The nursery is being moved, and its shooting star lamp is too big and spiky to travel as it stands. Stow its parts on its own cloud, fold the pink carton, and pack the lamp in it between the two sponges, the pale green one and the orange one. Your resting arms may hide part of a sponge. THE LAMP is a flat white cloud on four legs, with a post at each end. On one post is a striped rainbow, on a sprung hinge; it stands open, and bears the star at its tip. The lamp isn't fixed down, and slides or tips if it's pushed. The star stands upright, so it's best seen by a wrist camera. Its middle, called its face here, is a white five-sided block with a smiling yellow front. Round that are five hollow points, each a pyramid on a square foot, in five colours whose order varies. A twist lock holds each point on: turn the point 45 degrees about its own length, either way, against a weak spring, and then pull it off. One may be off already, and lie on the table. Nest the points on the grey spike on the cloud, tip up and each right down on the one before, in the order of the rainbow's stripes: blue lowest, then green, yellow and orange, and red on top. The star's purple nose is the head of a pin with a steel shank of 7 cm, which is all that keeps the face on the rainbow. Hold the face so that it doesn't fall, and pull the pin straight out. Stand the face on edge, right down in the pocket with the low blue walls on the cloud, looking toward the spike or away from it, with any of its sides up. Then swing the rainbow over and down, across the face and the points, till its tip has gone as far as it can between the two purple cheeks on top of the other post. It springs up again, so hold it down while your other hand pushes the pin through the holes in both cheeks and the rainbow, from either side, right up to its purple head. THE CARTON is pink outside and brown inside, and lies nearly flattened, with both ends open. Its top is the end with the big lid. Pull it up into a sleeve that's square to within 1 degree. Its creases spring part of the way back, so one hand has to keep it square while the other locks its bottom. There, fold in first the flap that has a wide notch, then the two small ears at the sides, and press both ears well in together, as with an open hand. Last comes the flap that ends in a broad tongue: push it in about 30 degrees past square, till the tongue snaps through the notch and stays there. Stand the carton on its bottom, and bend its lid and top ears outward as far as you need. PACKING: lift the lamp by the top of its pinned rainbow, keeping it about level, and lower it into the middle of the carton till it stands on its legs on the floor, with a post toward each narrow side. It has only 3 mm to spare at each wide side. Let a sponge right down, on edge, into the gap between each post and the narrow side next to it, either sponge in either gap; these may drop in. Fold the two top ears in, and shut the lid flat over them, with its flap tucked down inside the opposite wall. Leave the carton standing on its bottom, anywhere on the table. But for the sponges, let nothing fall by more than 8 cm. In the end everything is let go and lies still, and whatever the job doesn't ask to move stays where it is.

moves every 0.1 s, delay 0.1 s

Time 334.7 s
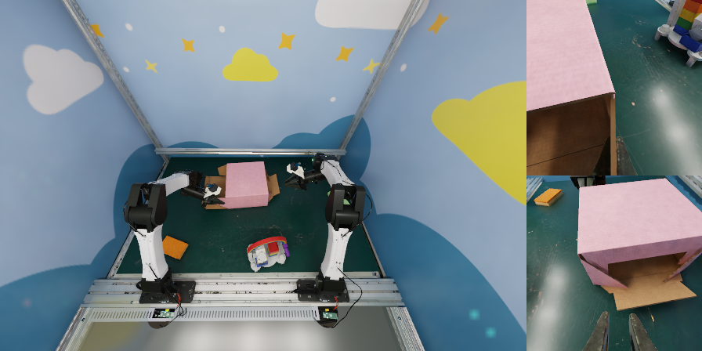C550 R532670379414551507508498600013 L453687356588546488486500401003

R509531516505503504500 L500502500
R506534515506502506500 L501503499498500502498
R506536516507502507500 L501503500498500503498
R499541511505500509500 L501503500498500504498
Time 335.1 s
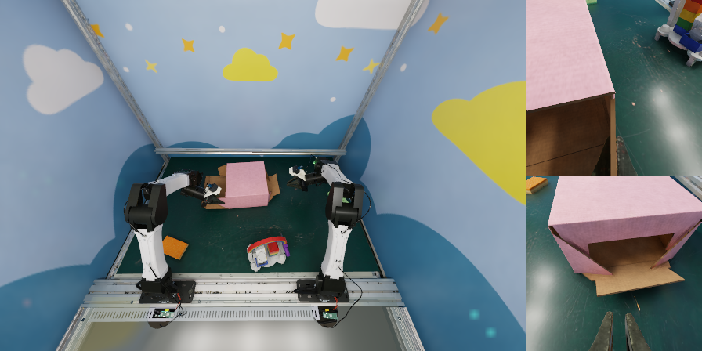C550 R535681384413548513511493599010 L453687356588546488486500401003

R493543504504498511500 L501504500498500504498
R490530499503497510500 L501505499498500504498
R482521496503496509500 L500505499498499504498
R476513495503496508500 L500505499498499504498
